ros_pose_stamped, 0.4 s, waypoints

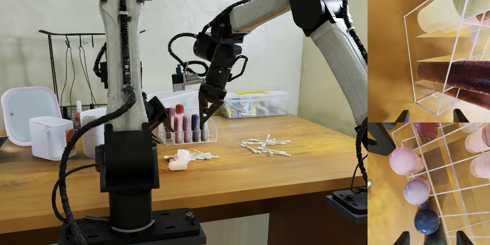R 418 0 72, 8 31 -95, 96 -26 -1, 43. L 395 112 35, 39 -61 -69, -7 -77 64, 41. Camera -484 261 292, 94 -22 -25, -22 -97 0
right_pose: {position: {x: 0.4176, y: -0.0003, z: 0.0720}, orientation: {x: -0.785, y: -0.599, z: -0.124, w: 0.100}}
right_gripper: {position: 0.0425}
left_pose: {position: {x: 0.3955, y: 0.1121, z: 0.0347}, orientation: {x: 0.918, y: 0.038, z: 0.200, w: 0.340}}
left_gripper: {position: 0.0405}

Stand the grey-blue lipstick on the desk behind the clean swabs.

right_pose: {position: {x: 0.4165, y: -0.0019, z: 0.0714}, orientation: {x: -0.786, y: -0.599, z: -0.124, w: 0.094}}
right_gripper: {position: 0.0411}
left_pose: {position: {x: 0.3980, y: 0.1100, z: 0.0339}, orientation: {x: 0.917, y: 0.038, z: 0.200, w: 0.342}}
left_gripper: {position: 0.0399}
